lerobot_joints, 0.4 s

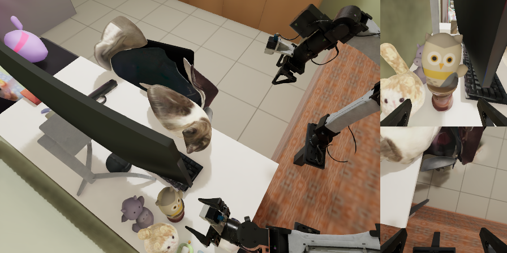R joints -12 78 97 -84 -6 -12, 273 -272 297, 43 1 -90, 2 -100 -1, 95. L joints 12 76 24 36 16 4, 382 261 157, 96 -8 -27, -8 -100 0, 86. Camera 354 380 852, 20 -49 -85, -93 -37 0
{"right_j1.pos": -11.9, "right_j2.pos": 77.6, "right_j3.pos": 96.5, "right_j4.pos": -84.4, "right_j5.pos": -5.6, "right_j6.pos": -12.1, "right_grip.pos": 100, "left_j1.pos": 11.8, "left_j2.pos": 75.7, "left_j3.pos": 23.8, "left_j4.pos": 35.5, "left_j5.pos": 16.0, "left_j6.pos": 4.1, "left_grip.pos": 91}

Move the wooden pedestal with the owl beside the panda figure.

{"right_j1.pos": -11.9, "right_j2.pos": 77.6, "right_j3.pos": 96.5, "right_j4.pos": -84.4, "right_j5.pos": -5.6, "right_j6.pos": -12.1, "right_grip.pos": 100, "left_j1.pos": 10.2, "left_j2.pos": 89.6, "left_j3.pos": 26.8, "left_j4.pos": 48.7, "left_j5.pos": 14.1, "left_j6.pos": 3.4, "left_grip.pos": 90}
